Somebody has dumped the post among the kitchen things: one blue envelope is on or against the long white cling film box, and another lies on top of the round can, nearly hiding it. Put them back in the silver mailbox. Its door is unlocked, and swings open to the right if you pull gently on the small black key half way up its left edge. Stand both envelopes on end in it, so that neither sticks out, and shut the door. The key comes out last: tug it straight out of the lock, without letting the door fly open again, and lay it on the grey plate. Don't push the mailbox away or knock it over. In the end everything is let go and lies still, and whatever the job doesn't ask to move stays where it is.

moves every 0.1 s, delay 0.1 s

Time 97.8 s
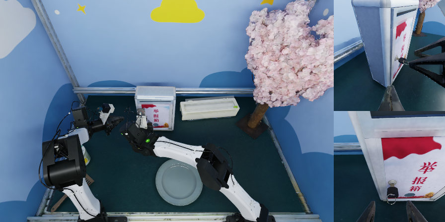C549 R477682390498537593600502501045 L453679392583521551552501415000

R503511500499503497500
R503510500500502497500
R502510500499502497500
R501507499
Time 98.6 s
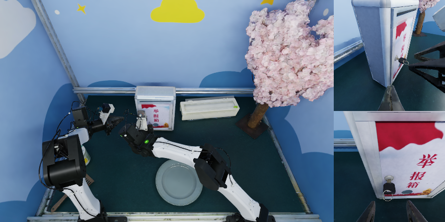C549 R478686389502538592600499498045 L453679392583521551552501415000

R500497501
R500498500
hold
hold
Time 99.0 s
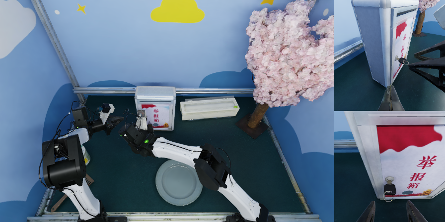C549 R478685390502538592600499498045 L453679392583521551552501415000

R500501504 L512501504
R499502508 L524501507
R499503512501501501500 L535501510
R499505514 L537504510
R500507512 L523506507498498499500
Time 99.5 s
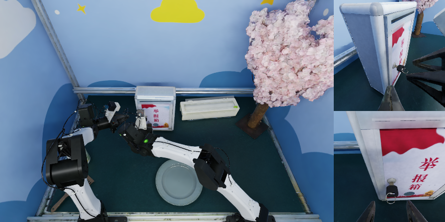C549 R477685390501537593600501498045 L459678394584521550551503414000

R502506514 L517508508497497499500
R501504514 L515510508496497499500
R500502513500501500500 L516512508496497499500
R500502510 L513511506496498499500
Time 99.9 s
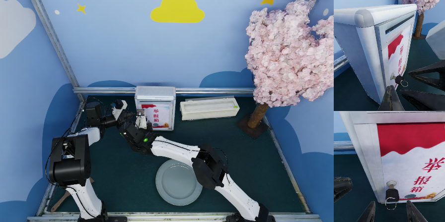C549 R477686393503537593600501497045 L468677396584520550550504414000

R501505510 L508509507497498500500
R503508510 L504508509497497500500
R503509512 L504508510497497500500
R503509512 L505507511
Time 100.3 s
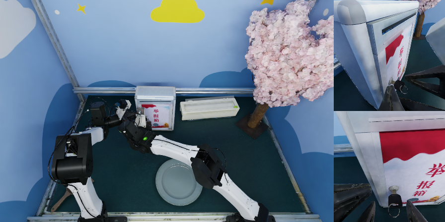C549 R476686395503536593600502496045 L471678398584521550551503414000

R503508511498499497500 L504505510
R502508510498498497500 L504505511
R501508510498498498500 L504505511
R501508509498498498500 L504505510
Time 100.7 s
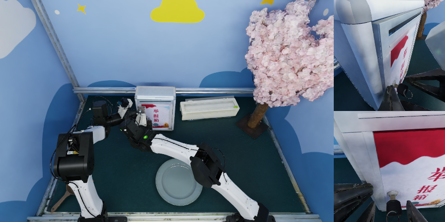C549 R477687397504536593600502495045 L472679400584521551551502414000

R500508508 L503505507
R500507506499498498500 L501505505
R500506504499498498500 L501504504
R500505504 L500504504
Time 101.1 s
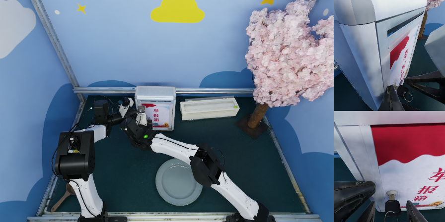C549 R477687398504536593600501495045 L473679401584521550551502414000

R500505504 L500504503
R500505504 L500503503
R500505503 L499502502
R499504502 L499501502
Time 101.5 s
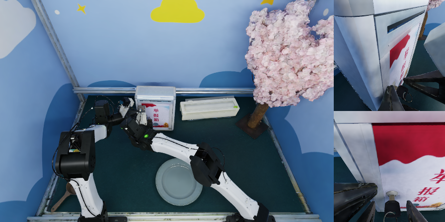C549 R477687399504537593600500496045 L473680402584521550551501414000

R499503500
R499502499
hold
hold
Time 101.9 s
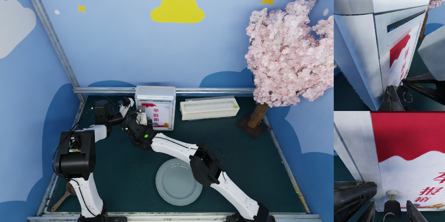C549 R477689399503537593600500497045 L473680402584521550552501414000

hold
R501499499500500501487
R502499499500500500487
R502499499500500500461
R502497499500500501467
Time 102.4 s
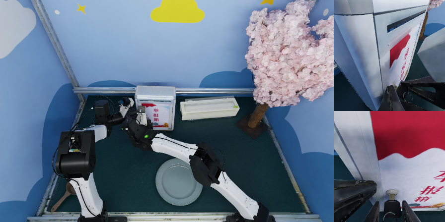C549 R477690399503537593600500497027 L473680402584521551552501414000

R501495500500500501481
R501495499500500501481
R501495499500500501481
R501495499
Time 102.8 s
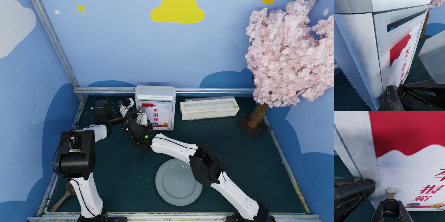C549 R477690399503537593600500497020 L473680402583522551552501415000

R501495499
R501495499
R501496499
R501495499
R501495499
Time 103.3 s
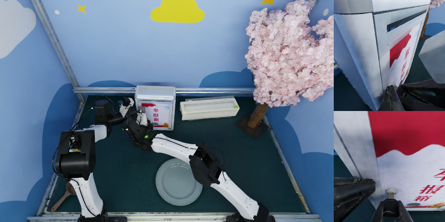C549 R477690399503537593600500497020 L473680402583522551552501415000

R501496499
R501496499
R502496500
R502496500
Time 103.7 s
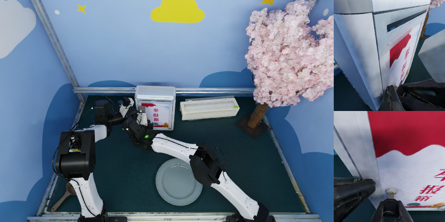C549 R477690399502538593600500497020 L473680402583522551552501415000

R502496500
R501496500
R502496500
R502496501
R502496501
R501496501
R501496500
R501497500
R501497501
R501497501
R501497501
R501497501
R501497501
R501497501
R501497500
R501497497 L500500501
R501497494 L500500502
R501497492
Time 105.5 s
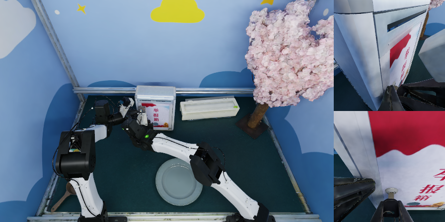C549 R477690399503538592600500497020 L473680402583522551552501415000

R501497489
R499497477
R497498466 L499500502
R494500460
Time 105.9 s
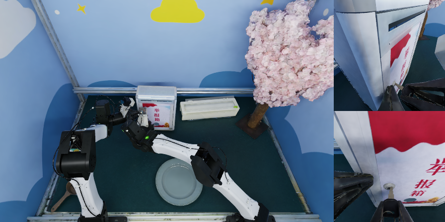C549 R479688396505537593600499495020 L474680402584522550551500414000

R491508459499497502490
R495517459497497501490 L492499494
R499522460496497500490 L485498487
R507524461495493499490 L476497484500500500514
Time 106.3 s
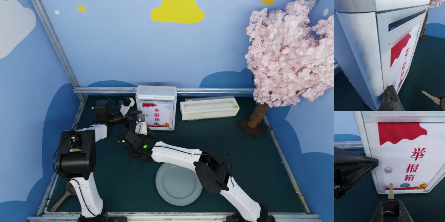C549 R479685383505535594600500495020 L473680402584522551552501414000

R512524461494488499490 L471495481500501500508
R511522466494486500490 L477489480501503500505
R508519470494482503490 L477483482502505499509
R506521470493479504490 L476479485502506499513
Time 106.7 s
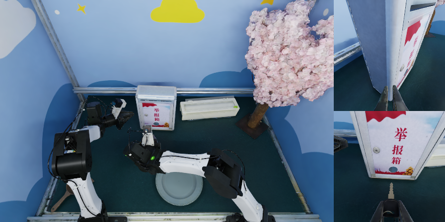C549 R488688371502538593600495500020 L462682402580524555557500418009

R508526468492477502490 L472477489502507498508
R506525467492476502490 L469475491503507498514
R504524466493475502490 L470479490502507498514
R504525465493474501490 L472487488499508497508
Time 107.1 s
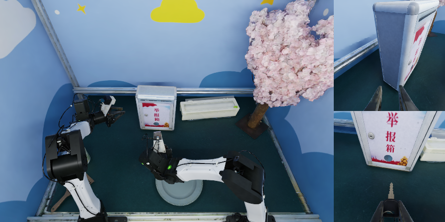C549 R498692363490543590599495514020 L450676403579523556557504418028

R505525464493474501490 L472492489497508496515
R505524463492473501490 L472496489496507495515
R505523463492474501490 L474496487495507494508
R506523462492473501490 L487497485496507494500
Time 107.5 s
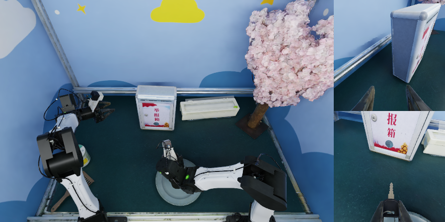C549 R507696353476548585595495530020 L436672405579525556557507418046

R507524461492473500490 L500497484496507493500
R509525461493474500490 L511499483497507492500
R510525461493473500490 L512498486498506492500
R511524461492473500490 L511496489499505493500
